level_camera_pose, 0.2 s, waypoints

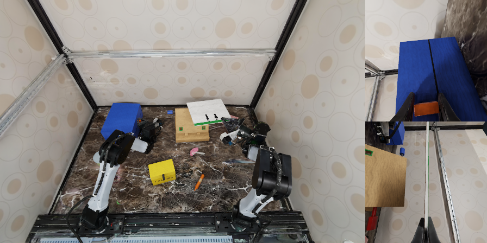R 206 644 543, -78 -5 63, 7 -100 1, 4. L -271 821 678, -54 11 83, -2 99 -14, 32. Camera 897, 0 77 64, 100 0 0
R551661386422495563507400501004 L432705420446511583498599486032

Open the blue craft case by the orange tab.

R551661386422495563507400500000 L432705419446511583498599486030
